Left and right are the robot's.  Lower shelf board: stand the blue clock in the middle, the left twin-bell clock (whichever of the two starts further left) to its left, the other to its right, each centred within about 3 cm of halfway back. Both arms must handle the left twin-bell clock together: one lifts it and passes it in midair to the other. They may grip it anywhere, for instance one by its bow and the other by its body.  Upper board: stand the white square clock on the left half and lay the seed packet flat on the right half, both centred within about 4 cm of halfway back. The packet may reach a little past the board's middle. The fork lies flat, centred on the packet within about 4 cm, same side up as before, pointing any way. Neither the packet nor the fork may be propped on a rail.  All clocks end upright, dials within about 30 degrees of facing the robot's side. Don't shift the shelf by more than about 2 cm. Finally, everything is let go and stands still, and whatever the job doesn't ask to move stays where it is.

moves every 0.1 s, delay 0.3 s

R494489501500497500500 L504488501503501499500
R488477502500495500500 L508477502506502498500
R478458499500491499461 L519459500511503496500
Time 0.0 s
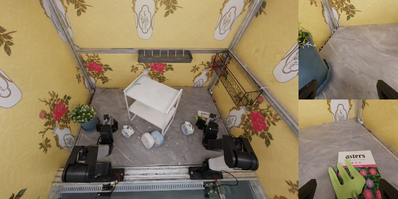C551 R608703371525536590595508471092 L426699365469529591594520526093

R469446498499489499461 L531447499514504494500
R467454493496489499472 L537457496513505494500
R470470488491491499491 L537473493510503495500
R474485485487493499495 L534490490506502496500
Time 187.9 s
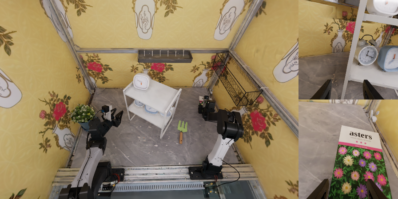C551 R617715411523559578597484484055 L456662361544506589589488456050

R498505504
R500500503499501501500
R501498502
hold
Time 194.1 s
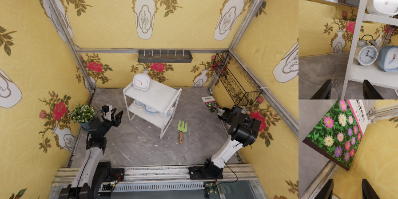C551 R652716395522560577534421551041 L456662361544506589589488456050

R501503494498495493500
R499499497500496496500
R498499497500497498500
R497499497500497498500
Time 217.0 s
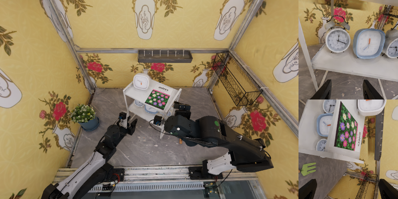C551 R531626330486548587511414550091 L480670351548517586588489453050

R527490522498500508500 L527513485494491504500
R525489523498499509500 L523509487495489503500
R521490524498498509500 L523510487496489502500
R507494518499496506500 L511506493497489501500
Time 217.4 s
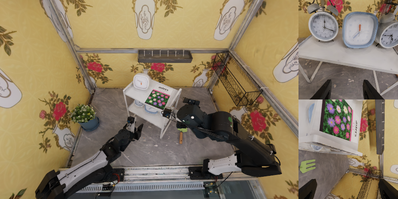C551 R541625336487550586519416552091 L489676346545526586589491456050

R505495518499495506500 L512507493497490501500
R508495521500495507500 L516508490497490501500
R519492527500498508500 L527512484496492502500
R510491520501496507500 L518510489497493502500
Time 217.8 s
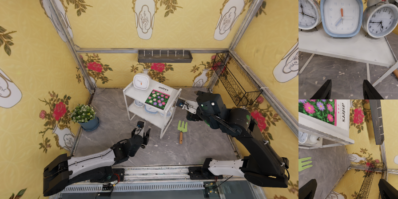C551 R552622343488551585528420552091 L499681340540533586591493460050

R506488520502494507500 L515510491497492502500
R508487524502494508500 L517511490498492502500
R518485530503497509500 L527515485497493504500
R508485524504495507500 L519513488498494503500
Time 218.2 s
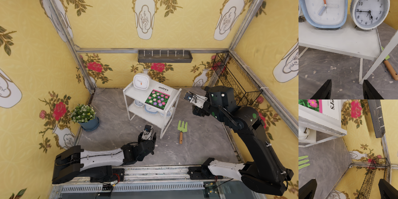C551 R561621349489552584535423553091 L508685336537537585593493463050

R500485520504493506500 L517513491498493503500
R498486518504492506500 L518514492497492504500
R506486520504495506500 L527517490497493505500
R503487517504496505500 L519514491498494505500
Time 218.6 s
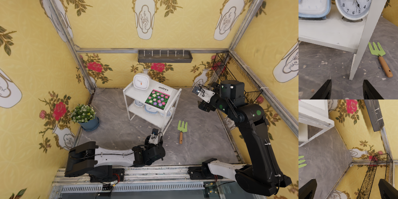C551 R570620356489553584542426552091 L518689331534541585594494465050

R496489512504495503500 L516517494497494505500
R492491508504495502500 L518518497496494506500
R493492506503496501500 L528522497495495507500
R494492506503497501500 L521520496496496507500
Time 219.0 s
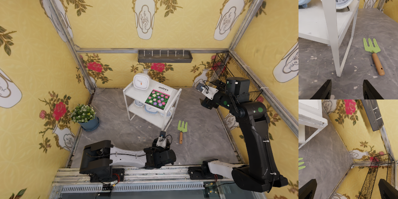C551 R573619359486553584545428553091 L528693328531545584595494469050

R495492506503497501500 L519521499495496507500
R495492506503497501500 L521523503494496508500
R495492506503497501500 L529526506493496508500
R496492506503498500500 L518523503495497508500
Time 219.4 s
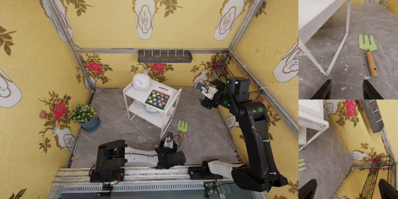C551 R573619359484553584545428554091 L538697328526549583596494473050

R496492506503498500500 L514525506494496509500
R496492506503498500500 L513525508494496509500
R497492506503498500500 L519525510493496508500
R497492506503498500500 L514525508494497509500
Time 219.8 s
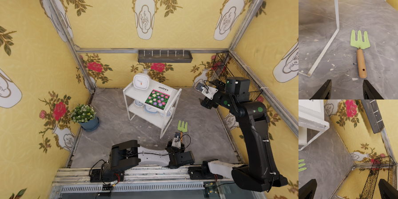C551 R573619359484553583545429554091 L549702328524554581597495475050

R497492506503498500500 L507524506494497509500
R496492506503498500500 L503522505495497509500
R496492506503498500500 L501521505496497508500
R497493506503498500500 L498520505497498508500
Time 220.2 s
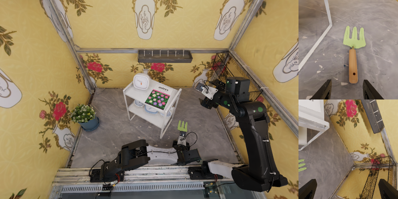C551 R573619359484553583545429554091 L558707331521558578597495477050

R497494506503499500500 L496519504497498508500
R497494506503499501500 L496517504497498508500
R497495506503499501500 L495511503499498506500
R498495506 L493507503500498506500
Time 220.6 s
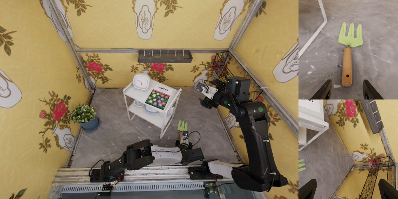C551 R573619359484552584544428554091 L561710332519561577598496479050

R497495505 L490505502500499506500
R497496505 L491505502500499505500
R497496505 L491505502500499505500
R498496505 L491505502500499505500
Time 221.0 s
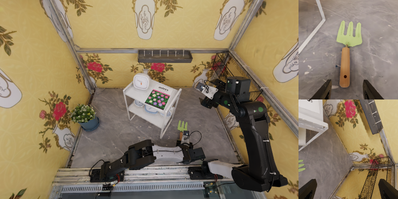C551 R572618359483552584544428553091 L563710332518562576598497479050

R498496505 L491505502500499505500
R498496505 L491505502500499505500
R498496505 L491505502500499505500
R498496505 L492504502500499504500
R497497505 L494504502501499504500
R497498504 L495503502
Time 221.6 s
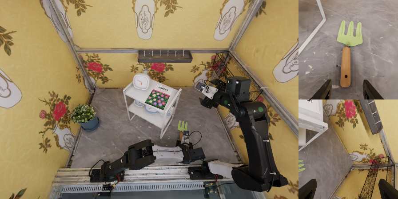C551 R572618359483551584544428553091 L562711332518563576598498479050

R498498504 L496503502
R498498504 L497502502
R498498504 L497502502
R497498503 L497502502
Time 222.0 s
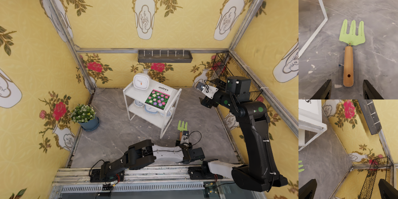C551 R572618360483551585545427552091 L561711332516563576598500479050

R498499504 L498502502
R498499504 L498502502
R498498504 L498502502
R498499503 L498502502
R498499503 L498502502
R498499504 L498502502
R498499503 L498502502
R498499504 L502509510
R498499504 L505516518500500501500
R498499503 L509520528
R498499503 L512520533500502501500
R498499503 L514519529
R498499504 L515518523500504498500
R498499503 L514520514500504498500
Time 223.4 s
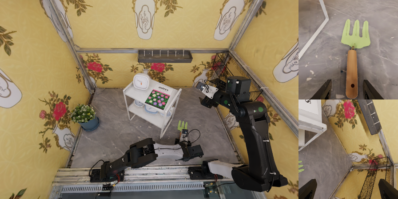C551 R572618360483551585545427552091 L561715338513564576598503481050

R498499503 L512521509500503499500
R498500503 L511517507500503498500
R498500503 L511512506
R498500503 L506508504
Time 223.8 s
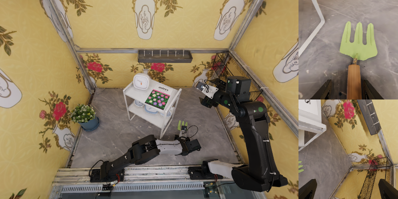C551 R572618360483550585545427552091 L562721346513564576598503480050

R498500503 L503504502500501500500
R498500503 L502504500500501500492
R498500503 L502504500500501500492
R498501502 L502504500499501500484
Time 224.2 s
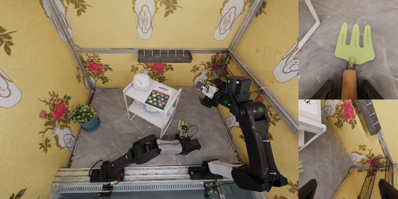C551 R572617360483550585545427552091 L564721347515562577598501479050

R498501502 L502504500500501500484
R499501503 L502504500500501500484
R499501503 L502504500500501500484
R499501502 L502504500500501500485
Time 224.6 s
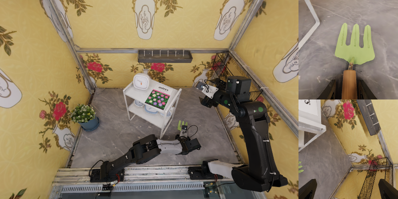C551 R572617360483550585545427552091 L564721347515562577598501479033

R499501502 L502504500499501500487
R499501502 L502504500499501500492
R499501502 L502504500499500500492
R498501502 L504486501500501498492
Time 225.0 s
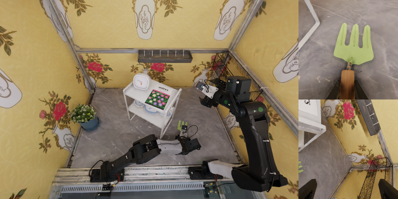C551 R572617360483550585545427552091 L564721347515562577598501479020

R498501502 L506468503500501497490
R499501502 L503451499502501497490
R499501502 L501435494503501497490
R499501502 L492422486504503499490
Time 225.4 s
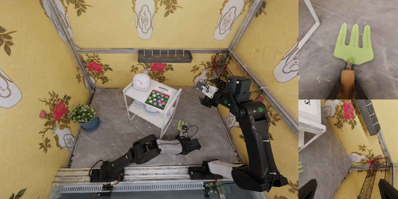C551 R572617360483550585545427552091 L564721347515563577598502479020

R499501502 L495430488504502498490
R499501502 L490430482505504499490
R499501502 L486429478506504501490
R499501502 L481423474506505502490
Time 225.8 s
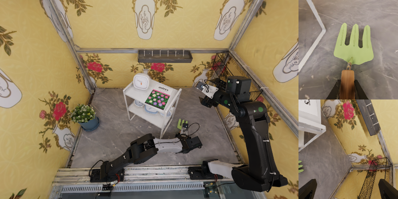C551 R572617360483550585545427552091 L562711346515563576597504478020

R499501502 L479414473507505501490
L483432482506503500490
L482431483506503500490
L479431481506504501490
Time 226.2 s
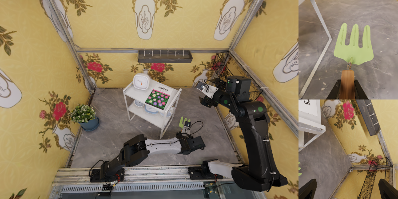C551 R572617360483550585545427552091 L560694340519562576596505472020

L474424476507505502490
L479433480506504500490
L477429481507504498490
L473430481506504500490
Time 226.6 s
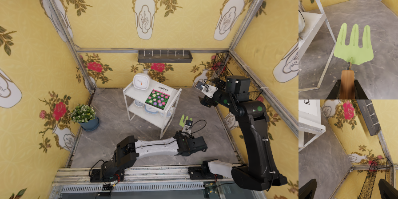C551 R572617361483550585545427552091 L556679334521560577594508468020

L468426479506505501490
L465418476507506500490
L470436483506505499490
L465438486506504500490
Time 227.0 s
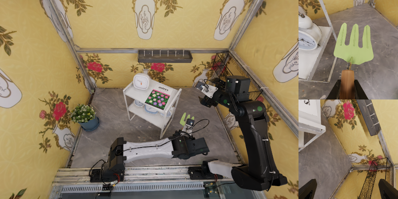C551 R572617361483550585545427552091 L552662327525558577592510463020

L463440488506505501490
L458434493505506500490
L451428497504507498490
L445431512503505497490
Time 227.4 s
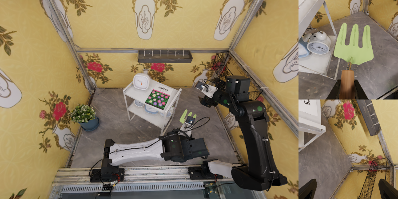C551 R572617361483550585545427552091 L546645321530556577590511457020

L444439524501505497490
L452458535499503498490
L465472536498503498490
L477481532497505498490
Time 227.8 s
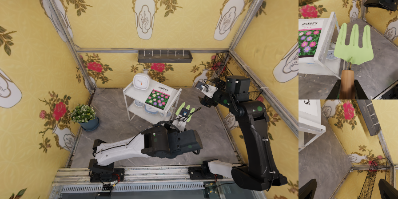C551 R572617361483550585545427552091 L535626321536553577587510452020

L490486518497506497490
L493487519497506495490
L494489524497506495490
L493493533496505495490
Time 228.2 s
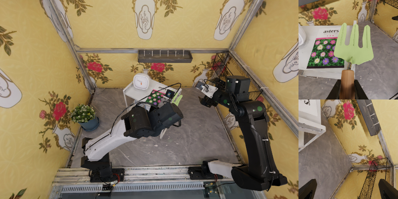C551 R572617361483550585545427552091 L522620335533555576588510454020

L496491526498504494490
L500492524498505494490
L501494525498506493490
L500495529498505493490
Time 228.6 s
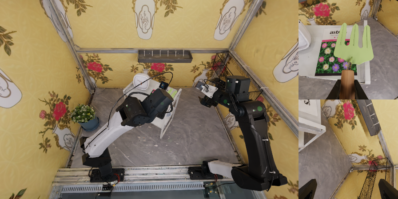C551 R572617361483550585545427552091 L516621345532560573588509454020

L499494528499504493490
L504496520500505494490
L507496515501506494490
L506494512501505494490
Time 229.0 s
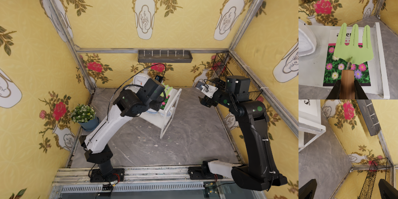C551 R572617361483550585545427552091 L512622355533563570588505454020

L505494511501504495490
L505492509502503494490
L506492509502503494490
L506491508503503494490
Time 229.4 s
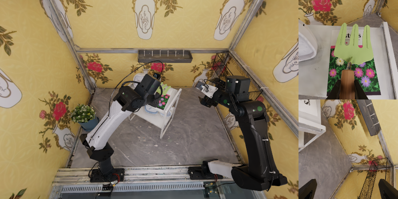C551 R572617361483550585545427552091 L511625360534566567588504452020

L504490504503502495490
L503488500503502495490
L503487498503502495490
L503487498503501495490
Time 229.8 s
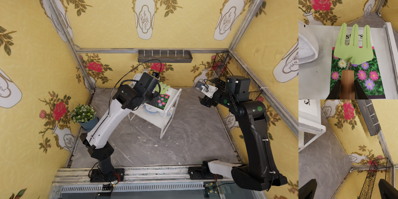C551 R572617361483550585545427552091 L510626362535566566587503451020

L503487498503501495490
L503487498503501495490
L503487498503501495490
L503487498503501495490
L503487498503501495490
L503487498503501495490
L503487499503501496490
L501488499503501496490
L500490499503500497490
L500494499
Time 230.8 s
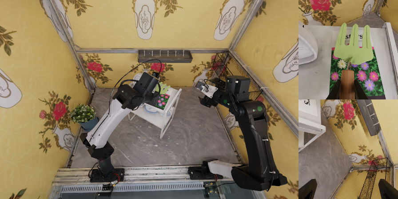C551 R572617361483550585545427552091 L511626362536566566587502451020

L500496499
L498496499
L498496499
L498497499
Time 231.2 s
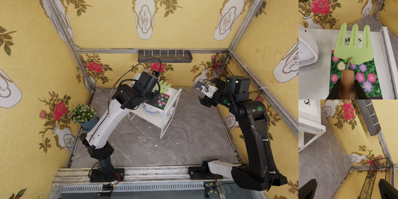C551 R572617361483550585545427552091 L511624363538564567587501450020

L498497499
L498497499
L498497499
L498497498
L498497499
L498498499
L499499499
L499499499
L499499499
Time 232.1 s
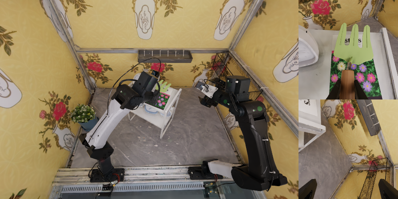C551 R572617361483550585545427552091 L511623362538564567587501450020

hold
L498499499
L498499499
L498499499
L499498499
hold
L505505505500497500490
L511512510501495500490
L512517511501496499490
L510521511501497498490
L506517510502498497490
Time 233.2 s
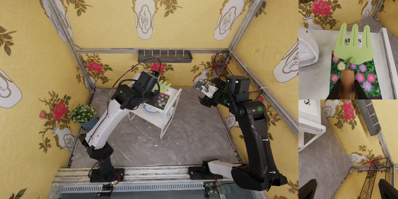C551 R572617361483550585545427552091 L511623363538563568587500451020

L505507508504499496490
L504500506505499495490
L504501504504499496490
L502505503503499498490
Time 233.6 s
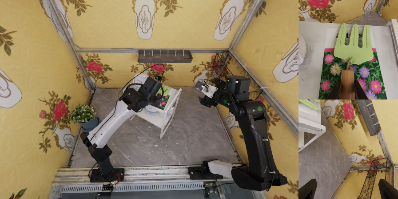C551 R572617361483550585545427552091 L514633365535566567588501452020

L501508503
L500507503501499500490
L500505503500498501490
L499504502499499501526
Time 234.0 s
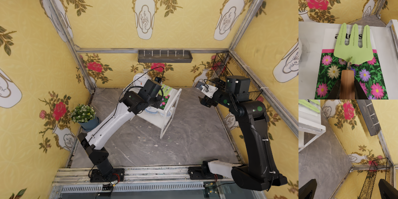C551 R572617361483550585545427552091 L515636366537563568588500452020

L499505502499499501526
L499504502499499501518
L500505501
L500505501
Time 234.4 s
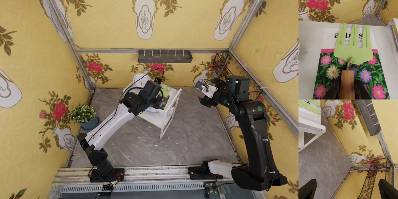C551 R572617361483550585545427552091 L515636366537562569588500452036

L500506501
L500504501
L501503502498500503500
L501499502498500503500
L501497502497500503500
L500503500497499504500
L498511499496499505500
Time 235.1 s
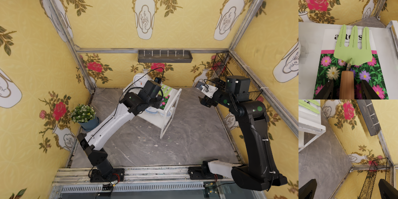C551 R572617361483550585545427552091 L516634366538561569588499452044

L498517499495499506500
L497516500495499505500
L498515500496499505500
L498515501496499505500
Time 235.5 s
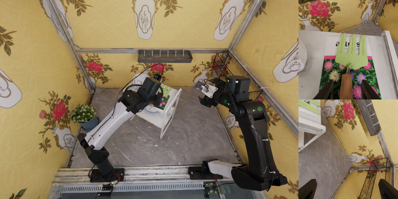C551 R572617361483550585545427552091 L516630366539559570588498452044

L499515500496499505500
L498515501496499505500
L499515501496499505500
L498515501496499505500
L499515501496499505500
L499515501496499505500
L499515501496499505500
L498515501496499505500
L498515501496499505500
L499513501496499504500
L500512501497499504500
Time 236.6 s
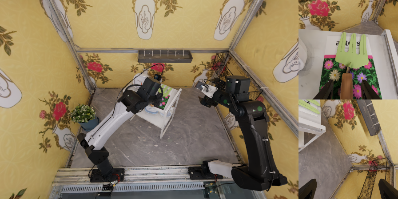C551 R572617361483550585545427552091 L515630366539560570588499452044

L500511501497499504500
L500511502497499503500
L500510502498499503500
L500509502498499503500
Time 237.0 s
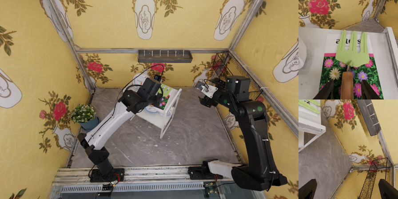C551 R572617361483550585545427552091 L515631366538561570588499452044

L500509502498499503500
L500509502498499503500
L500510502498499503500
L500509502498499503500
L500509502498499503500
L500510502498499503500
L500510502498499503500
L500510502498499503500
L500504499497499503500
L499498496497498504500
L490486484498498502500
L481477472499499501500
L473487463
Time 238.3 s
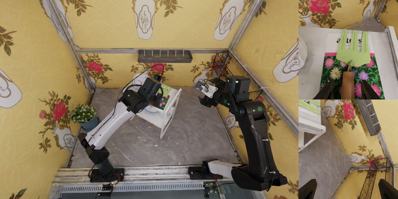C551 R572617361483550585545427552091 L515631366537562570588500453044

L467491460498499502500
L462496459498499502540
L461500463498499503540
L470505474498499503528
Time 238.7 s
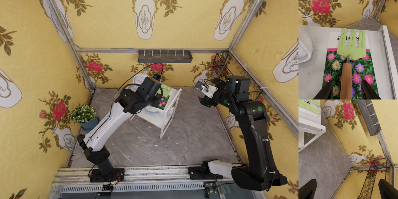C551 R572617361483550585545427552091 L512626360537562569588500453044

L471508477498499503508
L473510480498500503500
L472510480498500503500
L475506482
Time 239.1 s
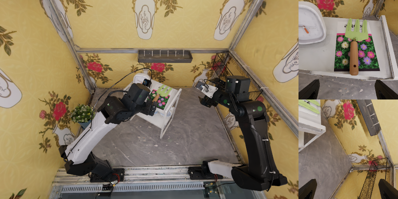C551 R572617361483550585545427552091 L501624349537562569588500453089

L483504487
L486506490498501502500
L487509491497501503500
L487510491497501503500
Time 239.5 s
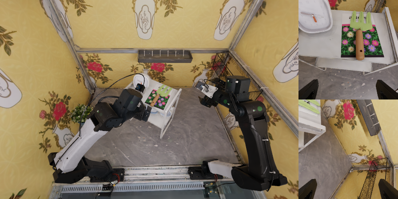C551 R572617361483550585545427552091 L494625343537562569588500453091

L487508491498501503500
L488506491498501502500
L488506492498501502500
L491506494498501502500
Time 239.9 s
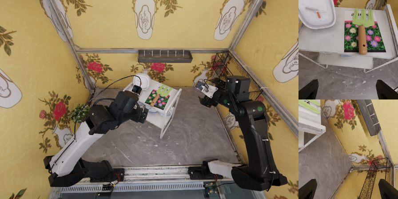C551 R572617361483550585545427552091 L491626341536562569589500454091

L495505496
L498503498499501502500
L499504499
L499503499
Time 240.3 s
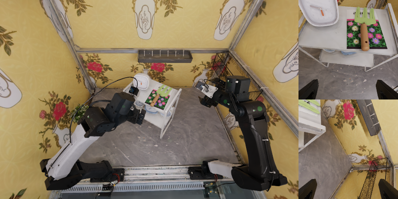C551 R572617361483550585545427552091 L489626339536562569589500454091

L499503499
L499503499
L499503499
L499503499
L499503499
L499503499
L499502500
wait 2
